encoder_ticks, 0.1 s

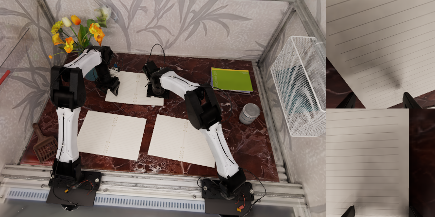R joints 37 141 115 -47 9 37, 446 7 17, 34 6 -94, -1 -100 -7, 64. L joints -5 136 113 -73 5 9, 430 245 33, -10 -8 -99, -25 -96 11, 59. Camera -162 -43 860, 53 2 -85, 6 -100 2
2474,3648,3360,1509,2153,2465,64,1988,3595,3339,1218,2104,2155,59

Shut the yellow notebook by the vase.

2481,3658,3354,1536,2129,2468,64,1974,3579,3365,1197,2142,2157,59
